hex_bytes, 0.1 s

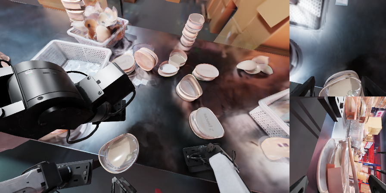R -64 479 -107, -54 28 79, -16 -96 23, 93. L -100 345 125, 0 95 32, 100 -1 4, 74. Camera 530, 6 87 49, 100 -7 0

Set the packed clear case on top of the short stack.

7F97FC81880080080000080E78D7C7804809804390
